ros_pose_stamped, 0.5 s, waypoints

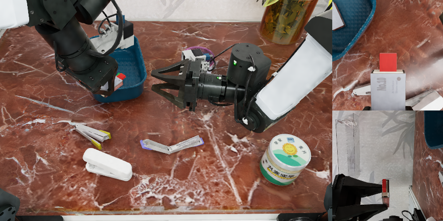R 275 28 153, 19 98 -2, -2 -2 -100, 38. L 247 138 164, 24 -21 -95, -64 -77 0, 30. Camera -164 24 571, 65 -2 -76, -1 -100 2
right_pose: {position: {x: 0.2754, y: 0.0277, z: 0.1529}, orientation: {x: -0.710, y: 0.076, z: -0.060, w: 0.698}}
right_gripper: {position: 0.0381}
left_pose: {position: {x: 0.2467, y: 0.1376, z: 0.1640}, orientation: {x: 0.927, y: -0.338, z: 0.150, w: 0.057}}
left_gripper: {position: 0.0305}

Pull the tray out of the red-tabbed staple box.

right_pose: {position: {x: 0.2756, y: 0.0279, z: 0.1559}, orientation: {x: -0.709, y: 0.073, z: -0.062, w: 0.699}}
right_gripper: {position: 0.0376}
left_pose: {position: {x: 0.2468, y: 0.1377, z: 0.1640}, orientation: {x: 0.927, y: -0.338, z: 0.150, w: 0.057}}
left_gripper: {position: 0.0277}
